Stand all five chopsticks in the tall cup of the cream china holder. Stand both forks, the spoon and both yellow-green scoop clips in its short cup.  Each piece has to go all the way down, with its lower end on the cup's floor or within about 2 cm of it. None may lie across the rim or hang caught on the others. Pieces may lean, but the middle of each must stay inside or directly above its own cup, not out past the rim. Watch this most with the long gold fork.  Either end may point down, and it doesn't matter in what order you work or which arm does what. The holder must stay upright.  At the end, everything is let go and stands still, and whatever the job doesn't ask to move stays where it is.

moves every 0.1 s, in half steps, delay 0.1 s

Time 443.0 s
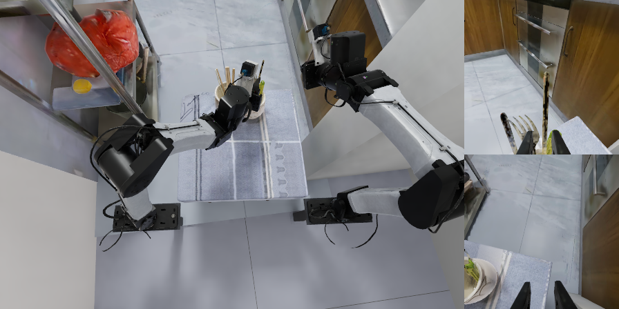C573 R556650368477567571595501530023 L519658361543522588590495457019

L437444422485508513500
L414468408479512521500
L400498400472516526500
L390526393466518530500
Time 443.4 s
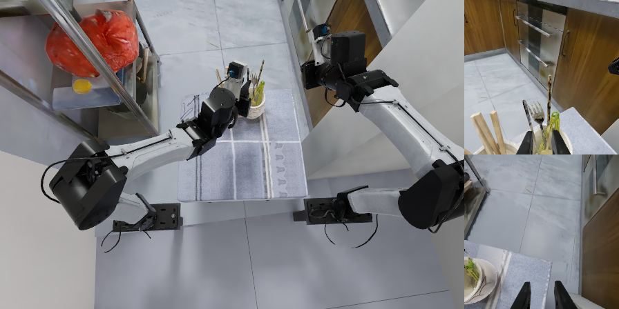C573 R556650368477567571595501530023 L508645349545525585589495454019

L384540393464518532500
L392542399468516530500
L404542402470516528500
L423544415472516526500
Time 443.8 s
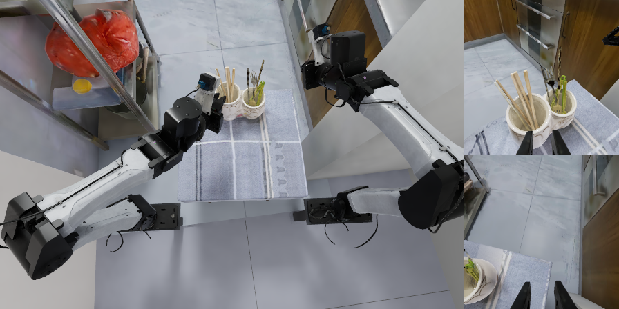C573 R556650368477567571595501530023 L491644335547537580587498451019

L436542426475514522500
L454540441479512519500
L465538452483510517500
L478534467485508513500
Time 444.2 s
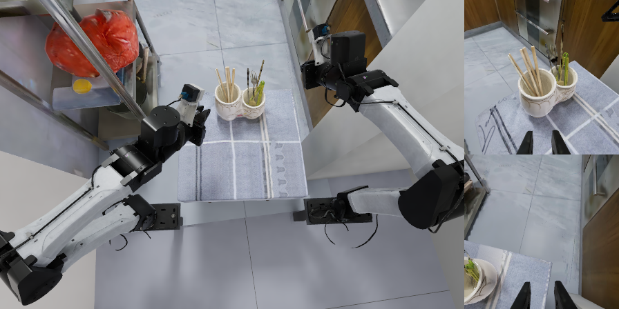C573 R556649368477567571595501530023 L483645327547545576585499448019

L485528479489506511500
L491522485492506507500
L493516488494504506500
L493514490494504506500
